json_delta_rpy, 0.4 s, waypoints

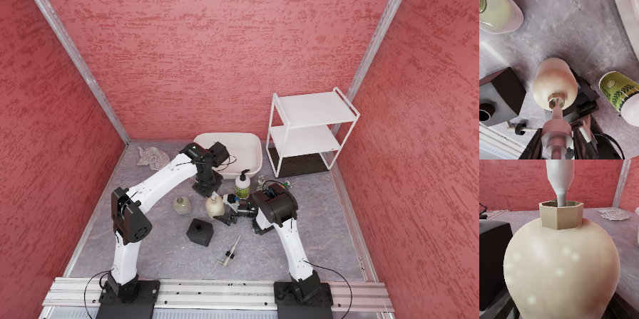R 315 18 37, 11 99 -8, 99 -11 0, 77. L 315 30 172, 5 -6 -100, 79 -61 8, 30. Camera -110 -89 898, 64 1 -77, 1 -100 0

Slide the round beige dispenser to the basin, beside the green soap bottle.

{"right": {"position": {"x": -0.3, "y": -0.2, "z": -0.4}, "rotation": {"roll": 0.0, "pitch": 0.1, "yaw": 0.0}, "grip": 0.39}, "left": {"position": {"x": 3.9, "y": -1.5, "z": -28.5}, "rotation": {"roll": 2.2, "pitch": 2.1, "yaw": 1.2}, "grip": 0.21}}
